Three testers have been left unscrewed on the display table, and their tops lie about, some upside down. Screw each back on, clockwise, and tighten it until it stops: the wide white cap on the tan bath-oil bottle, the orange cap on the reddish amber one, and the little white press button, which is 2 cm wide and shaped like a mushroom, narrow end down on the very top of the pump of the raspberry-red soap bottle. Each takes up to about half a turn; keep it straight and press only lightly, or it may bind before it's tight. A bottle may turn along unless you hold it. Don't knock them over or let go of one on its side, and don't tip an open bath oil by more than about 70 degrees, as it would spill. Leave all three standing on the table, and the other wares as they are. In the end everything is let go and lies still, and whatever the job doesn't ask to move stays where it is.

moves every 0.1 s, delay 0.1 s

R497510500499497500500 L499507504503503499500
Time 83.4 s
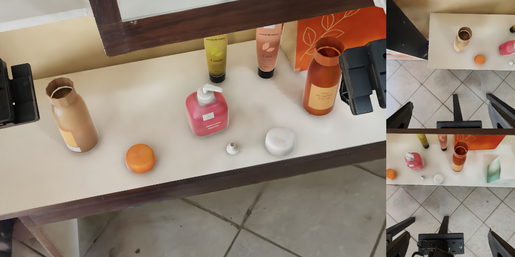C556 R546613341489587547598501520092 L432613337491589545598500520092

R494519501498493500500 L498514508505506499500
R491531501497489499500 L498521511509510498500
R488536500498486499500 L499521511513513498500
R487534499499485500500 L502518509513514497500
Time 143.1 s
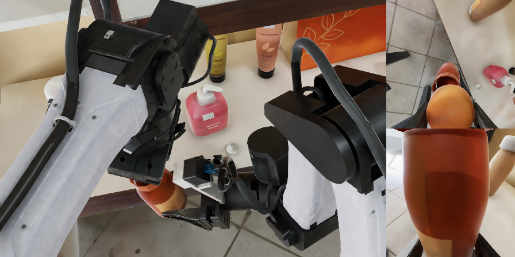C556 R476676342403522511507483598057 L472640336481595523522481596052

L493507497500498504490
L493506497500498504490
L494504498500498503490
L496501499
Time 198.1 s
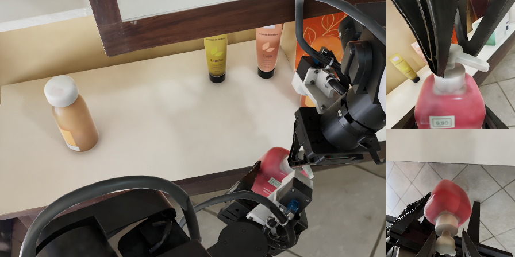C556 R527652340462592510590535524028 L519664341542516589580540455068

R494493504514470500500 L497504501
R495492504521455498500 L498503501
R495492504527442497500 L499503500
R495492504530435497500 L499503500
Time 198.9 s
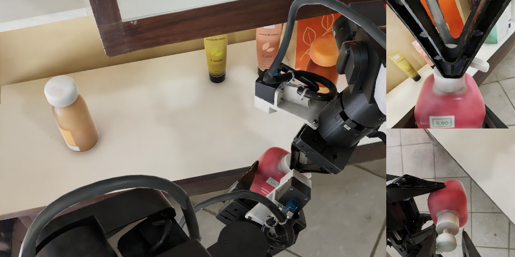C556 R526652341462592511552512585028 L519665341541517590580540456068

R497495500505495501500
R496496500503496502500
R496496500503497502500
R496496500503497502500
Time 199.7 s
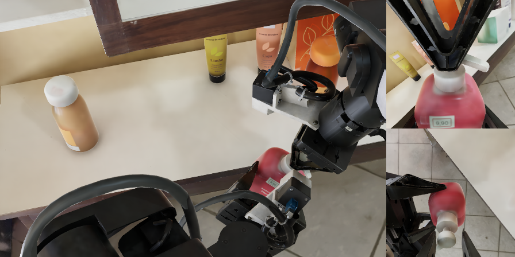C556 R526651341462591514547507588028 L519665341541517590580540456068

R498499499
hold
hold
hold
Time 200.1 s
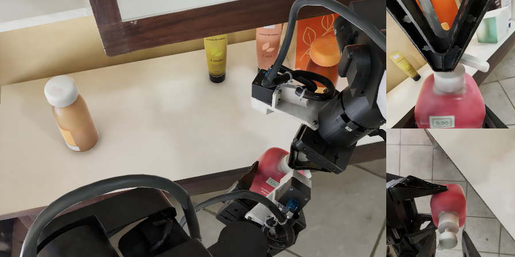C556 R525650341460591514547507588028 L519665341541517590580540456068

hold
hold
R500500500500500500472
R500500500500500500472
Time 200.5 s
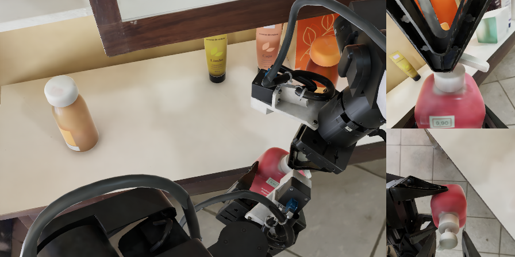C556 R525650341460591514547507588024 L519665341541517590580540456068

R500500500500500499480
R500500500500500499480
R500500500500500500480
R500503500499500500490
R499506500498500500490
R498507500497499501490
R498509500496499501490
R499509500493507502490
R500508500490514502490
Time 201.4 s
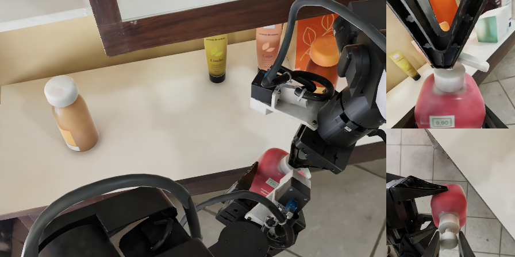C556 R525651341460591513547508588020 L518665341541517590580540456068

R500507500488521503490
R500507500486526503490 L501498501
R501507499485529504490 L501498501
R501507499484530504490 L501498500
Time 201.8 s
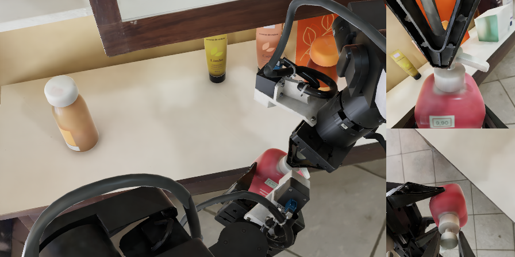C556 R525651341460590513561516578020 L518665341540518590580541456068

R501507499483531504490 L502498500
R500507498483531504490 L502498500
R500507498483531504490 L501498500
R500507498483532505490 L501498501
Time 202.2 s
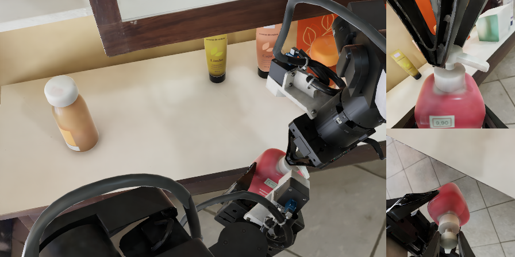C556 R525651342460591514578526556020 L518666341540518590580541457068

R500506498483532505490 L502498500
R500506498483531505490 L502498500
R500506497483531505490 L502498500
R499506497483531505490 L501498501
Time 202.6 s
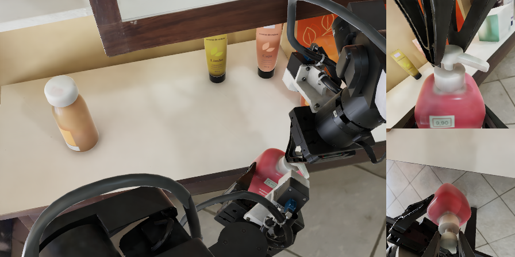C556 R525651342461591514590534528020 L518665341540517590580541457068

R500503497488524504490 L502498500
R501499498492516503490 L502498500
R501499498495509502490 L501498500
R500499498497505502490
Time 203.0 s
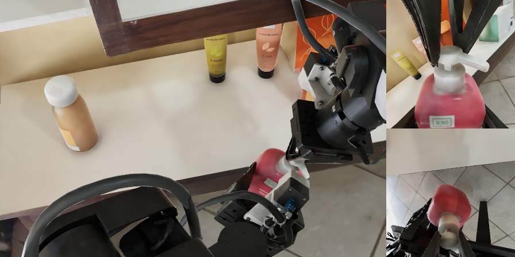C556 R525651342462591514592538506020 L518665341540517590580541457068

R500499498498503502490
R500499498498503502490 L501499500
R500499498498503502490
R500499498498502502490
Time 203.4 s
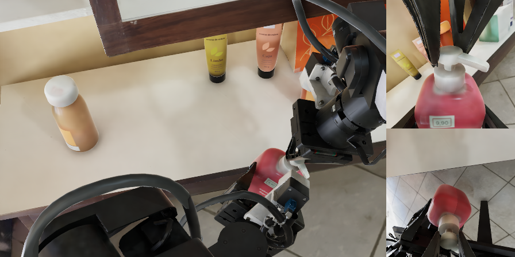C556 R526651342462591514592538505020 L518665341540517590580540456068

hold
hold
hold
hold
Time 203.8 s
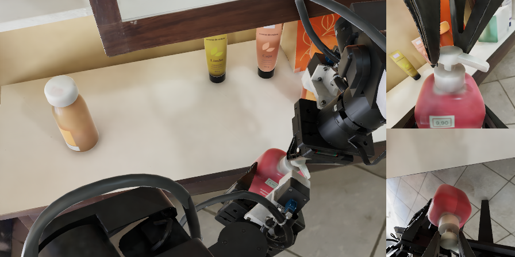C556 R526651341461591514592539503020 L518665341541517590580540456068

hold
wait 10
R499500500500500500514
R499500500500500500508
R499500500500500500506
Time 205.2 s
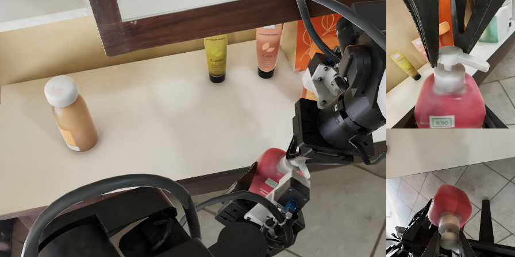C556 R525651341459590514591541503025 L518665341541517590580540456068

R504502501500501497500
R504502501
R504502500
R503502500
R503499499503493496500
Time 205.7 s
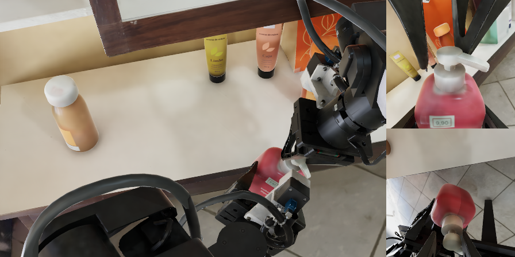C556 R525651341458590514591542502028 L519665341541516590580540456068

R503497498507486495500
R503496499514471494500
R502496501521458493500
R502496503525449492500
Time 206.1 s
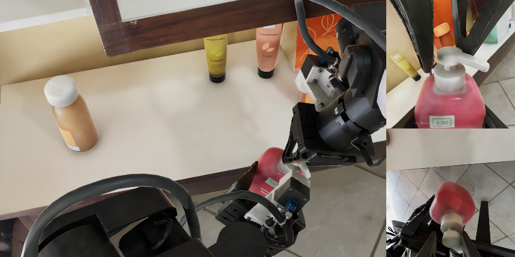C556 R525651340459590512591539517028 L519665341541517590580540456068

R502496503527445491500
R502496503528443491500
R502496503528442491500
R502496503521457493500
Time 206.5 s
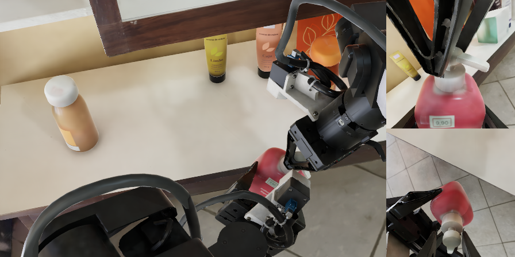C556 R525651340458590512572524565028 L519665341541517590580540456068

R502496503515473495500
R502497503509485496500
R502497502506491497500
R502497502504495497500
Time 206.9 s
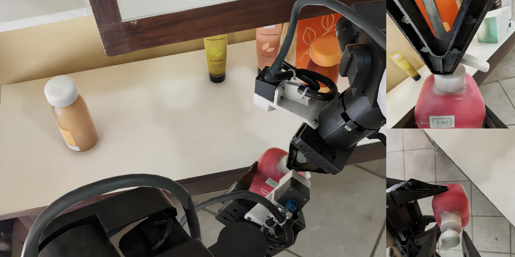C556 R525651341458590512552513584028 L519665341541517590580540456068

R502497502504496498500
R501498502503498498500
R501498501
hold
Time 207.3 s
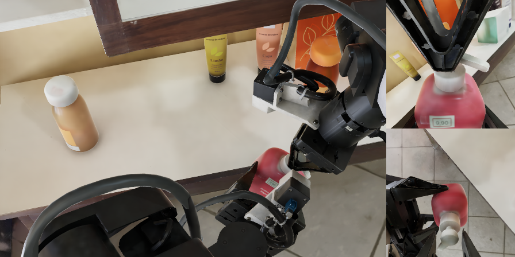C556 R525650341460591513549510587028 L519665341541517590580540456068

hold
hold
hold
R499500500500500500472
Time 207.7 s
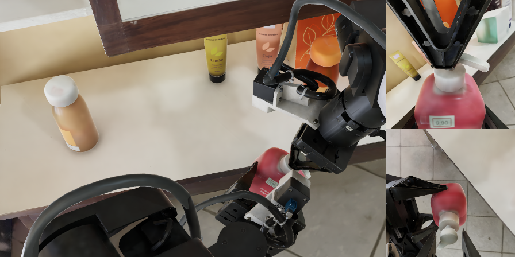C556 R525650341460591513549509587028 L519665341541517590580540456068

R499500500500500500472
R500500500499500500481
R500500500499500501481
R500500501500500501481
R499503501499500501490
R498505500498500501490
R498506499494507502490
R499507499490514503490
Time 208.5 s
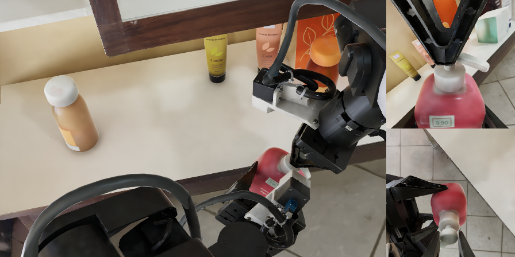C556 R525650341461591513549509587020 L519665341541517590580540456068

R499506499487523504490
R499506499484529505490
R499505499483533506490
R499505499482535506490
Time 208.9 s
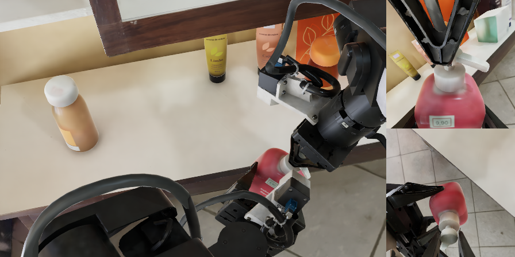C556 R525650341461591513564517575020 L518665341541517590580540456068

R498505498482536506490
R498505498481536506490
R498505498481537507490
R498505498481537507490
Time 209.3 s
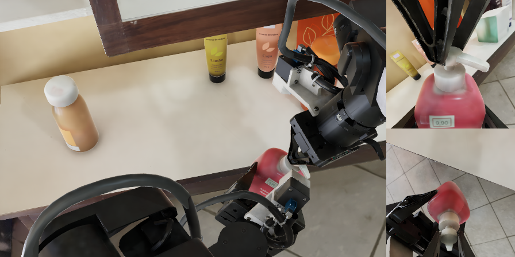C556 R526650341461591513584528547020 L518665341541517590580540456068

R498505498481537507490
R497505497481537507490
R498503497486527506490
R499501497491518504490
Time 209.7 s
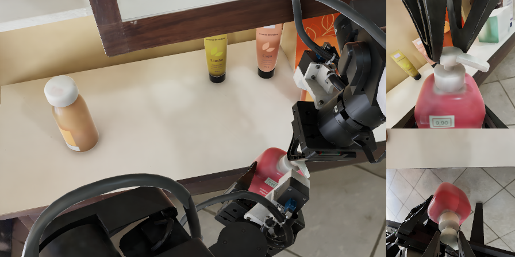C556 R526650341462591514592536513020 L518665341540517590581540457068

R498501497494510503490
R498501498495508503490
R498501498496508503490
R498501499496507503490
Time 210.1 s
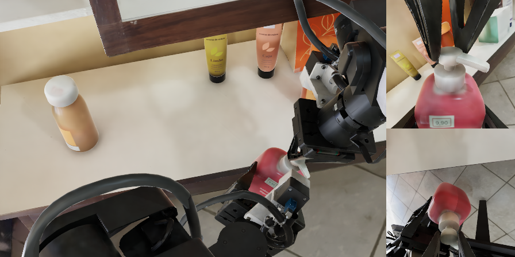C556 R526650341462592514593537507020 L518665341540517590581540456068

R499501498496507503490
R499501498496507503490
R498501498496506503490
R498501498497505503490
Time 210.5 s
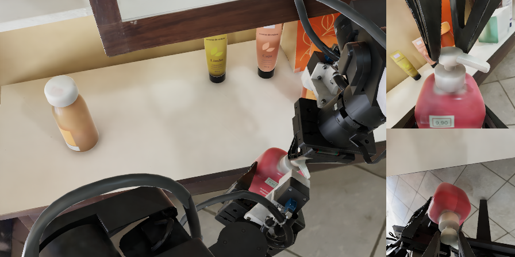C556 R526650341462592514593537504020 L518665341540517590580540456068

R497501498498503503490
R497501498498502503490
R497501498498501503490
R497501498
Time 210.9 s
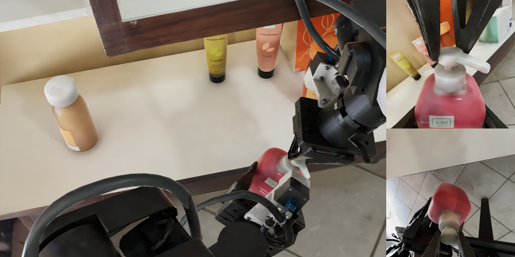C556 R526650341462592514593538500020 L518665341541517590580540456068

R498501498
R497501498
R497501499
R497501498
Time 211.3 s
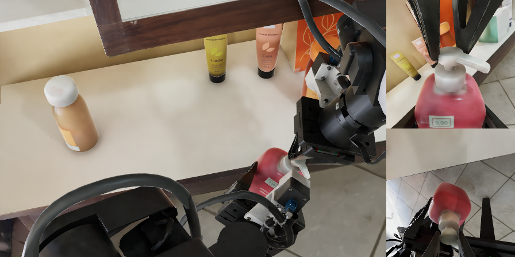C556 R526650341462591514592539499020 L518665341541517590580540456068

R498501499
R498501499500499501514
R498501499500499501509
R498501499500498500506
R502501501502497497500
R502500501502496497500
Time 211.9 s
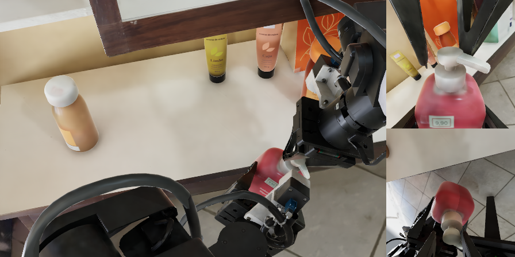C556 R525651340459590513591542496029 L518665341540517590580540456068

R502500501502496497500
R502500501502497497500
R501501500505490497500
R500501500508483496500
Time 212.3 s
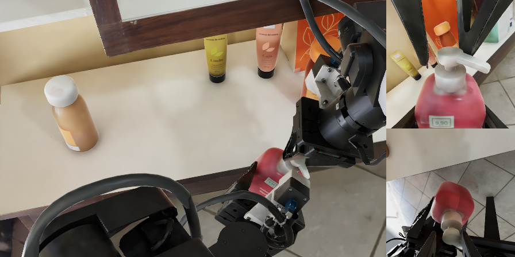C556 R525651340459590513591542497029 L518665341540517590580540456068

R500501500512474495500
R501501500515468494500
R501501501517464494500
R502500501518462494500
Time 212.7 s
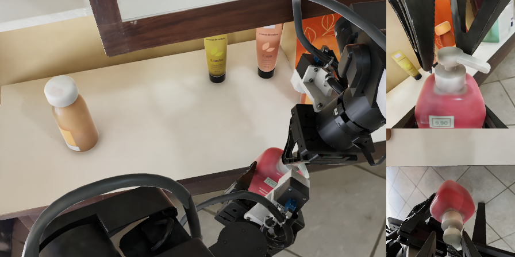C556 R525651340459591512590538522029 L518665341540517590581541457068

R502500501514472495500
R501500502509482497500
R501500502505491498500
R501500502503495498500
